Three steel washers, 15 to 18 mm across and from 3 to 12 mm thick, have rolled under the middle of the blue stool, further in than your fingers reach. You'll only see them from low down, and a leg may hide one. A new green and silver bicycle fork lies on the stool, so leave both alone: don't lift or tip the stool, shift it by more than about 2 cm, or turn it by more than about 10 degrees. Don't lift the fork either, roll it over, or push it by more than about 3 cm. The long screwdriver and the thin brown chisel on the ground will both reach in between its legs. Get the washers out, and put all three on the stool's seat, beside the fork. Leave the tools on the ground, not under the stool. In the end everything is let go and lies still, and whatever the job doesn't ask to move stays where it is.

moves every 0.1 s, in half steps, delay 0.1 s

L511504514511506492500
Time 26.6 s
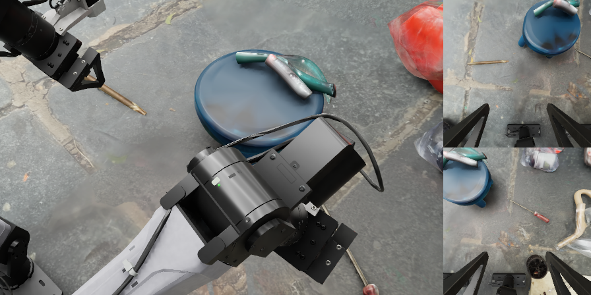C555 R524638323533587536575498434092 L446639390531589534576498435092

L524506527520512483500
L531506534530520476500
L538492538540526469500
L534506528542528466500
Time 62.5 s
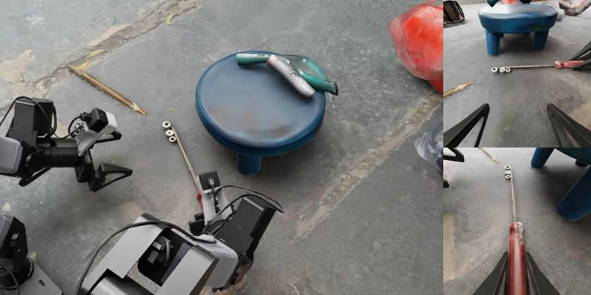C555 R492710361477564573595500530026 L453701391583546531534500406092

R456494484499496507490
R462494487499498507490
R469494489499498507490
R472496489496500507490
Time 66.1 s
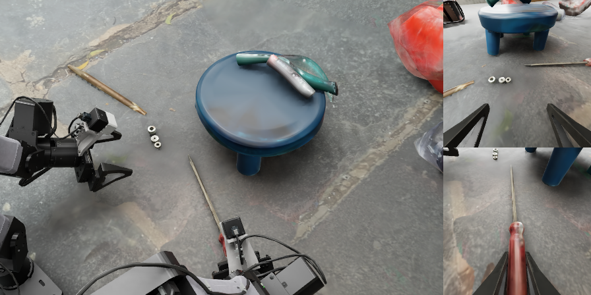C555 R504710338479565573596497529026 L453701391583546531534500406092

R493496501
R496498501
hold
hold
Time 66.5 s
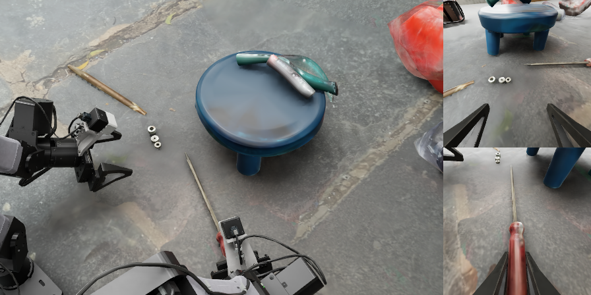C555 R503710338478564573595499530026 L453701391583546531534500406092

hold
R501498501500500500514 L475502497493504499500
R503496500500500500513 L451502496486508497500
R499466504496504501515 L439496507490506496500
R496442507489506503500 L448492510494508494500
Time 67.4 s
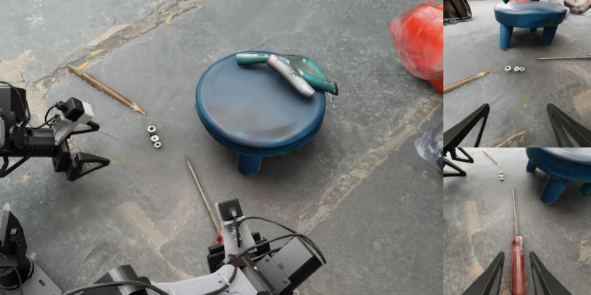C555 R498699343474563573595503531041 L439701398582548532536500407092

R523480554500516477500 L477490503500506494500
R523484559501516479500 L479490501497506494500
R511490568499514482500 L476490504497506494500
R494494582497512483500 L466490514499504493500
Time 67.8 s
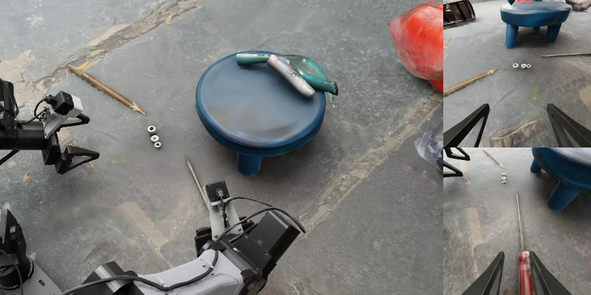C555 R494699351475565571595502531041 L433700401581548533536503407092

R507496569497512483500 L476492507499504493500
R511494571497516483500 L493494493497504492500
R507490578500516483500 L506494483494504492500
R494488591500512483500 L506492486494504492500
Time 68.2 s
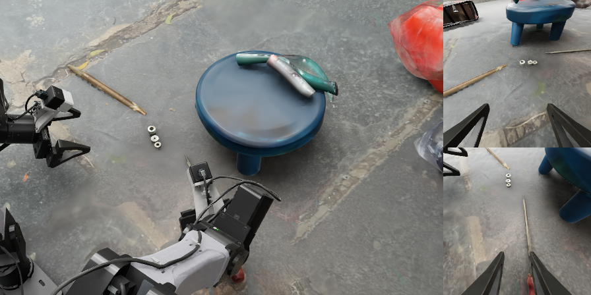C555 R487700359473569568594504533041 L430700403581548533535505407092

R506488574501512484500 L507492487493502490500
R508488574500514483500 L506492489494502492500
R501488578500514483500 L504492493496502493500
R489490591499512482500 L501494496497500494500
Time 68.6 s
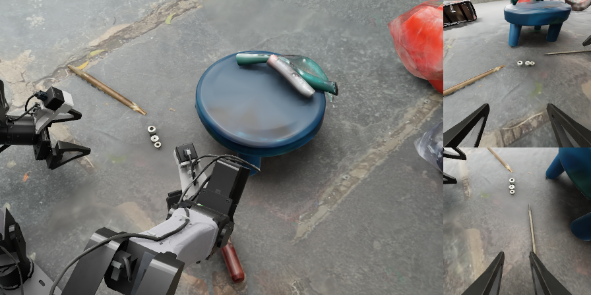C555 R481701368473571565594505534041 L431699402583547531534502406092

R479498592494510483500 L500496500
R480504588490512484500
R484506575489514486500
R484506572489514486500
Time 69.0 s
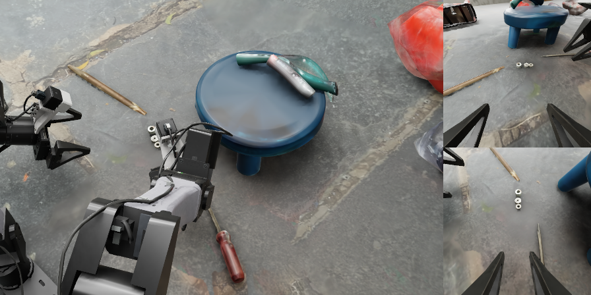C555 R473701379471574561593505537041 L431699402583546531534501406092

R486506574489512486500
R484504583493512484500
R489504588499510484500
R496506583504510484500
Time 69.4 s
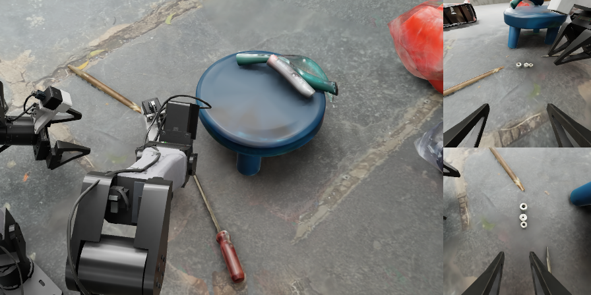C555 R464702392471577557592506538041 L431699402583546531534501406092

R503508576507510484500
R511504562508512486500
R516512550508510486500
R520514542511510486500
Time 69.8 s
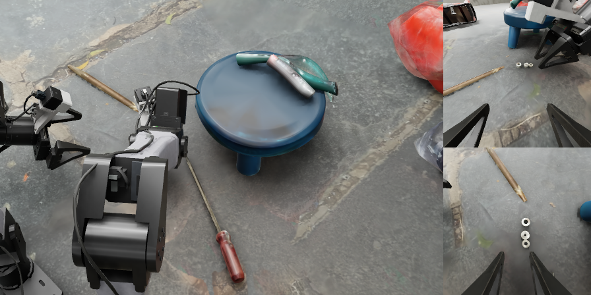C555 R461705398471578556592506539041 L431699402583546531534501406092

R521518541511510486500
R520514542514508486500
R520504540514508486500
R521502535514508486495
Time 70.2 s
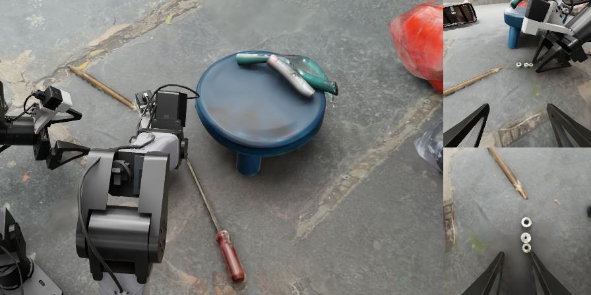C555 R461710399471578555592507539041 L431699402583546531534501406092

R521502533513508487495
R520506528511508486500
R520514523510508487500
R521514521508506486500
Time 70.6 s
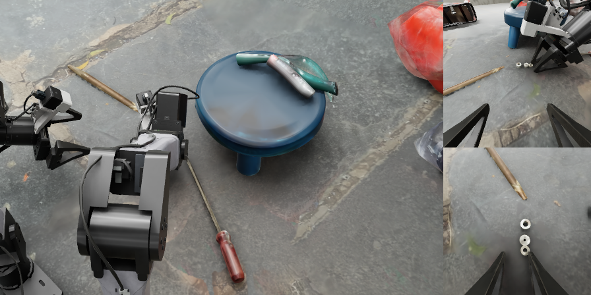C555 R461710400471577556592506539037 L431699402583546531534501406092

R520512520507506487500
R520512517507506487500
R520510517507506487500
R520510517507506487500
R520510517507506487500
R520508517507506487500
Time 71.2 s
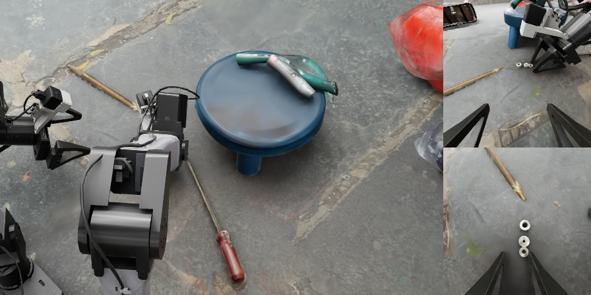C555 R461711401471577557592506539037 L431699402583546531535501406092

R518510513506508489500
R516508507503506489500
R516508504501506490500
R510508501499504493500
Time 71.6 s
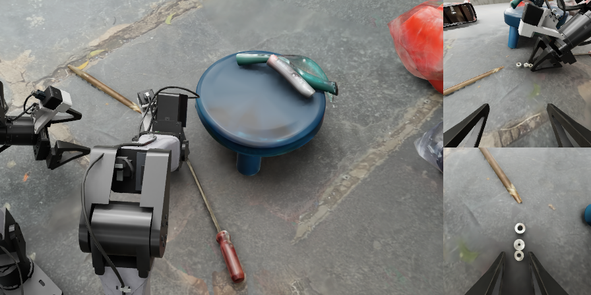C555 R463711403474576560593502537037 L431699402583546531535501406092

R506508497
R503506497
R501506496
R501506496
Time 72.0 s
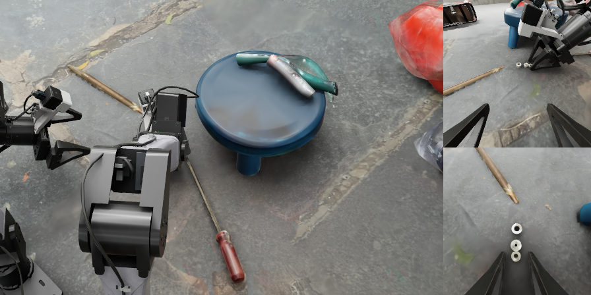C555 R464711403477576560593500536037 L431699402583546531535501406092

R500506494
R499506496
R499506496
R500506494
R500506494
R499506496
R499506496
R499506496499500501464
R500506497499500501464
R500506494497500500486
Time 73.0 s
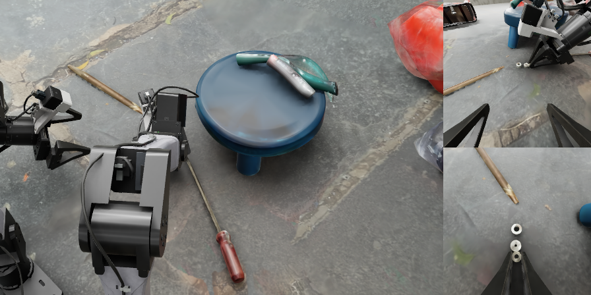C555 R464711403477576561593499536013 L431699402583546531535501406092

R500506494497500500488
R500506494497500500488
R500506494497500500488
R499464490
R496424487496498501490
R496382482493498501490
R497342480
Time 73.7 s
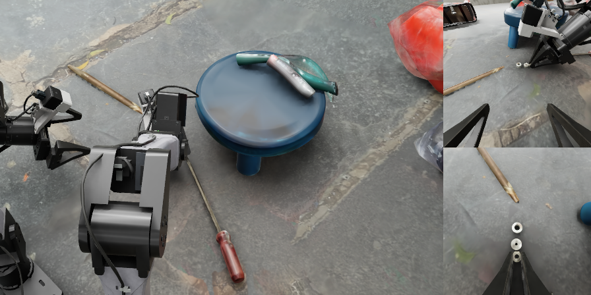C555 R464711400477580555593502536013 L431699402583546531535501406092

R497348494506498500490
R497326503514498500490
R499322501513498501490
R499352501513498501490
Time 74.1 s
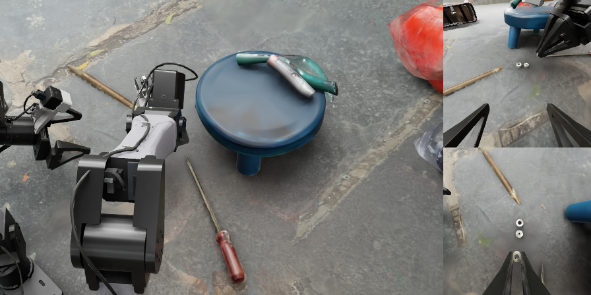C555 R464697399477582553593503536013 L431699402583546531535501406092

R504338501517496503490
R511332500518494501490
R508352503520494503490
R530368513521494504490
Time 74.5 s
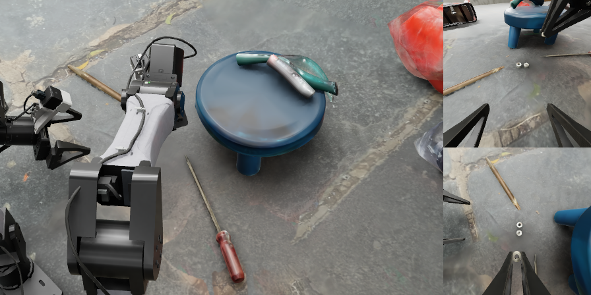C555 R465682400478582553593501537013 L431699402583546531535501406092

R549394516516492507490
R571406523516492507490
R579426528516492507490
R571454517511492506490
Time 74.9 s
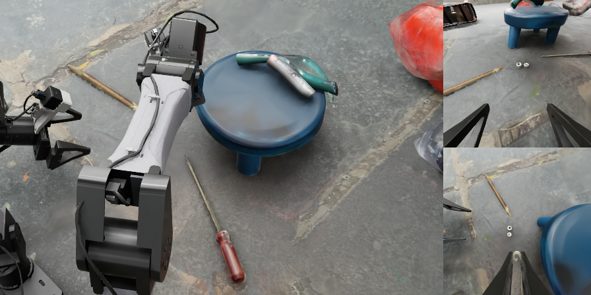C555 R476672404478579557593500536013 L431699402583546531535501406092

R566466516508490506490
R568458520511490506490
R569450524514492506490
R569460530517494503490
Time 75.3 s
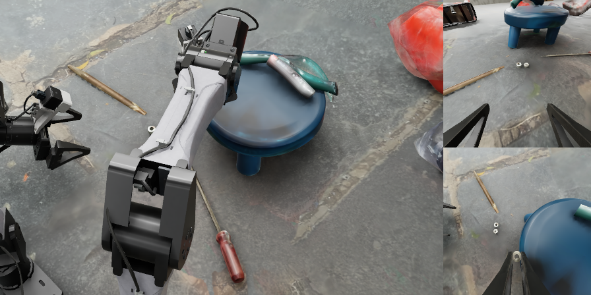C555 R490674407478580556593501537013 L431699402583546531535501406092

R558470533518494501490
R545474534518494501490
R521482527517496503490
R507482521517496503490
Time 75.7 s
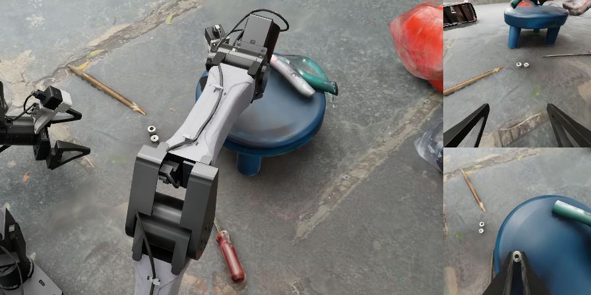C555 R498678409478580556593500536013 L431699402583546531535501406092

R499480518517496503490
R497484517517496503490
R497474517517496503490
R497472517517496503490
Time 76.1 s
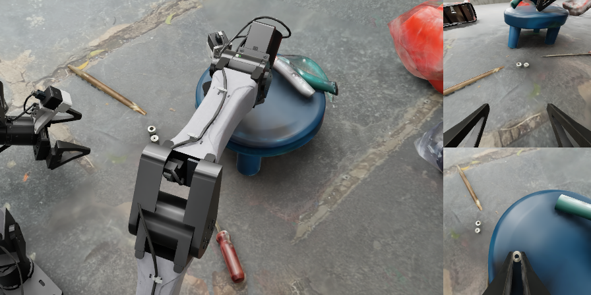C555 R499681410478580556593500536013 L431699402583546531535501406092

R496480510511498503490
R496484507511498503490
R494490503507498504490
R496496499
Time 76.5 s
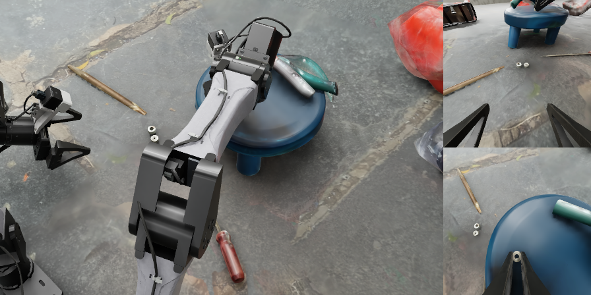C555 R499681412478577559593499537013 L431699402583546531535501406092

R496498493
R496498493
R496498490
R497498489
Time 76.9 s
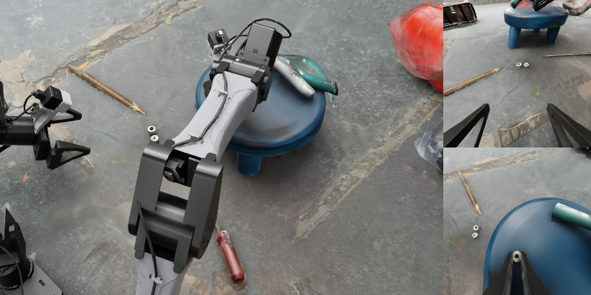C555 R499681413477576561593498537013 L431699402583546531535501406092

R497498489
R497498489
R496498487
R497498489
R497498489
R496496487497502503522
R499494487497502503522
R492450477496502504520
R482402467496502504500
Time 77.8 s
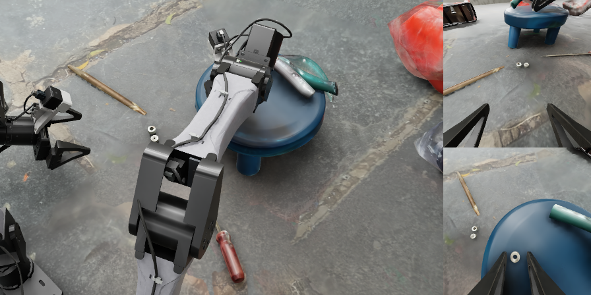C555 R500681413478576561593497537034 L431699402583546531535501406092

R465370476504506501500
R451340499520508497500
R456356507525506494500
R443366511530506496500
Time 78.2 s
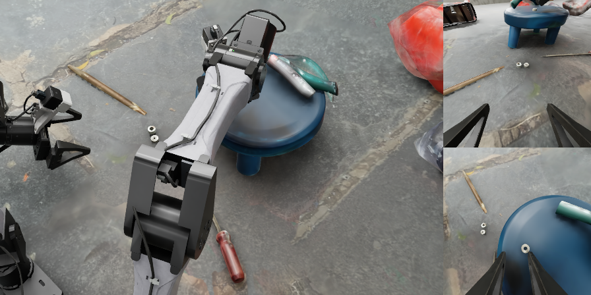C555 R495676410478580556593501536036 L431699402583546531535501406092

R436382510531508497500
R424396511533508499500
R439406516533506499500
R439406518531506500500
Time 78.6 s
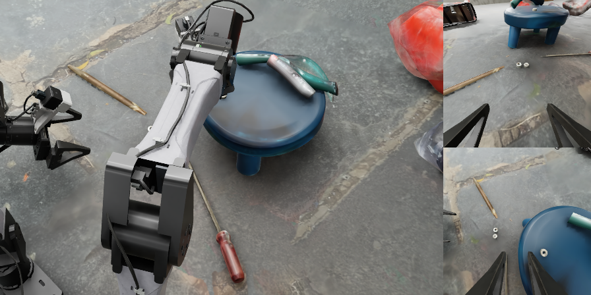C555 R481671409478578558593499536036 L431699402583546531535501406092

R441406514531506500500
R429406508530508501500
R442404510530506501500
R438412517534504503500
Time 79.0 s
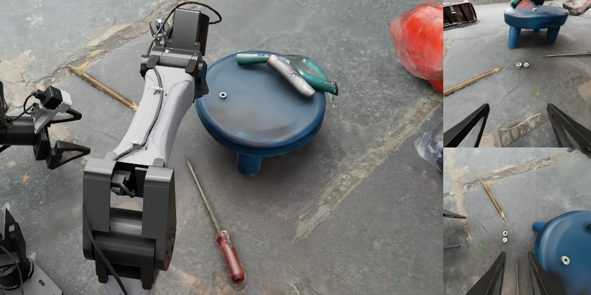C555 R470672408479578559593498536036 L431699402583546531535501406092

R441428523538504504500
R458430520535504504500
R473448530534504503500
R489458537535504504500
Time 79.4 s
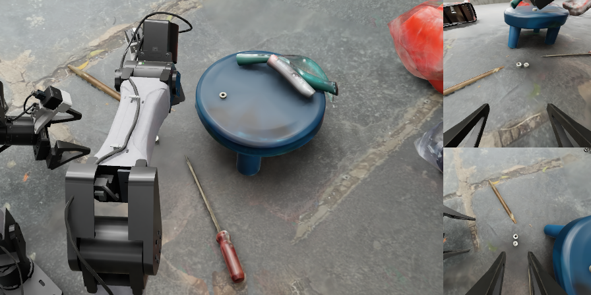C555 R462676407478577560593498537036 L431699402583546531535501406092

R496482538533504504500
R497466534531504503500
R499470538531502503500
R499486541528502503500
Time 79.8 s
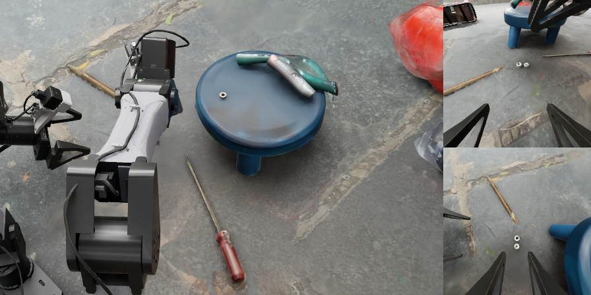C555 R462683408478575562593497536036 L431699402583546531535501406092

R499512535523502503500
R499508535520502503500
R497518531517502503500
R499524527516502504500
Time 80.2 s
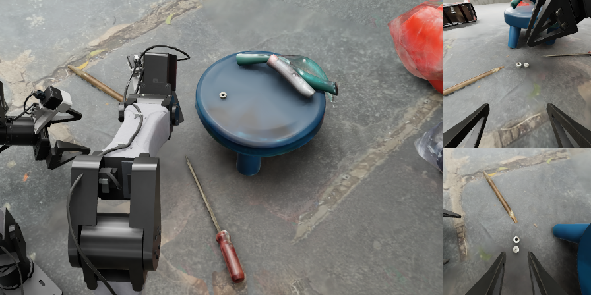C555 R462693408479576562593498535036 L431699402583546531535501406092

R499534524514500503500
R499516527514500503500
R500510525514500503500
R500502525514500503500
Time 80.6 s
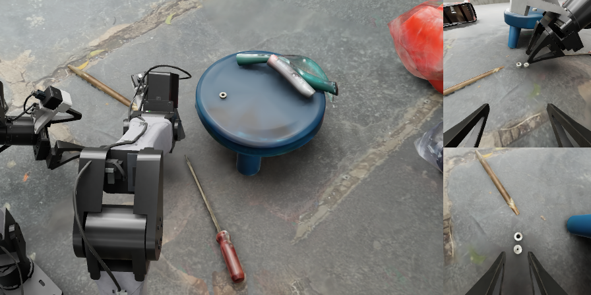C555 R462703406478578559593499536036 L431699402583546531535501406092

R500504523514500503500
R501506521511500503500
R500498523511500503500
R500488525514500503500
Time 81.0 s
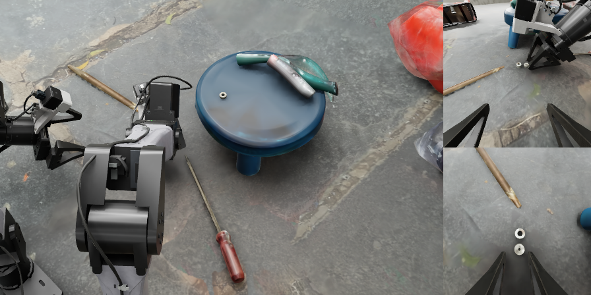C555 R462710404478580556593500535036 L431699402583546531535501406092

R500484525514498503500
R500484525514498503500
R499490521511498503500
R497494517508498503500
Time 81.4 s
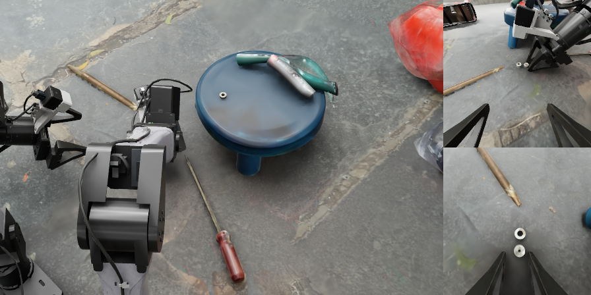C555 R462711405478579558593500535036 L431699402583546531535501406092

R497500514508498503500
R497504511506498503500
R497504508506498503500
R499504507
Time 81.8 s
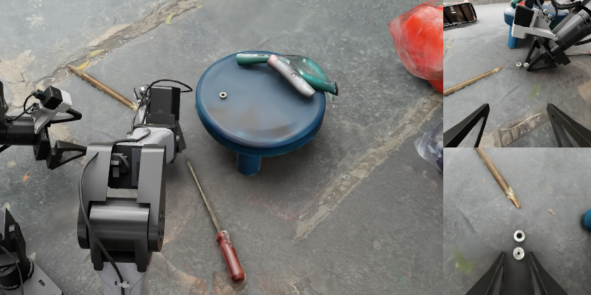C555 R462711406478578559593499536036 L431699402583546531535501406092

R497504506
R497504506
R499504504
R499504504
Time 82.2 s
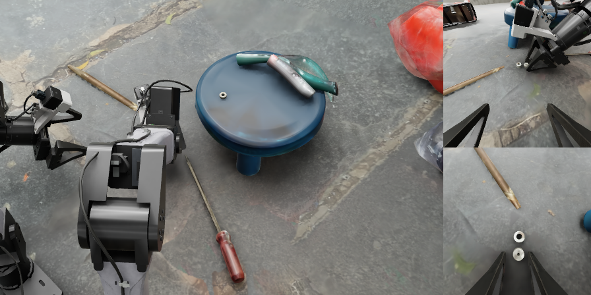C555 R461711406478577559593499536036 L431699402583546531535501406092

R499504504
R499504501
R499504501
R500504500
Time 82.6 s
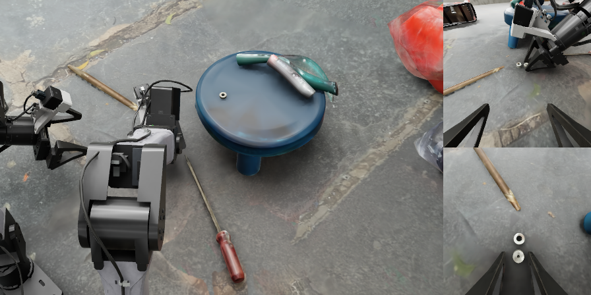C555 R461711407477577560593499536036 L431699402583546531535501406092

R499504499
R500504497
R500504497
R500504497497500500464
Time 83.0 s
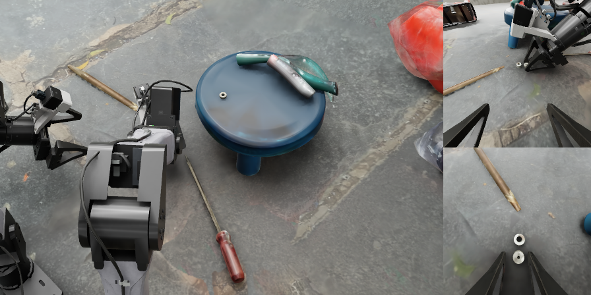C555 R461711407477576560593499536036 L431699402583546531535501406092

R500504497497500500464
R501504496497500500485
R501504496497500500486
R501504496497500500486
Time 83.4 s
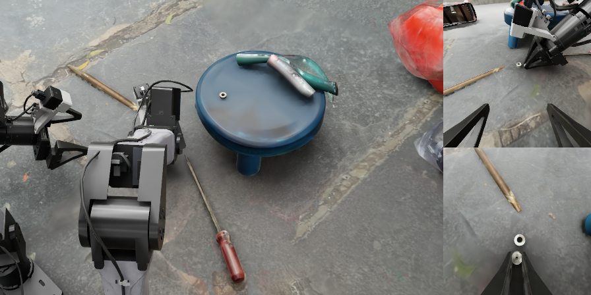C555 R461711407477576561593500537015 L431699402583546531535501406092

R501458501500500500490
R501412504504500501490
R500372500504500501490
R500336494504500501490
R501340504513502501490
R503350520521502501490
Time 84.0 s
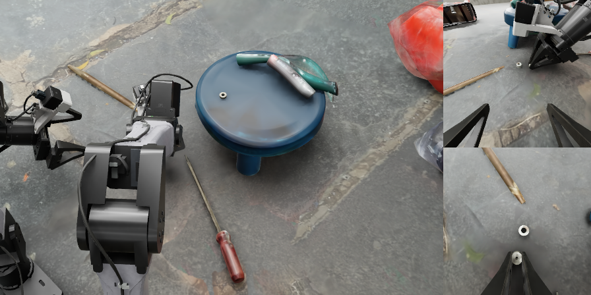C555 R461705403476582552593504537015 L431699402583546531535501406092

R503338517523502500490
R503316511520502500490
R503322517524502501490
R503340520528502500490
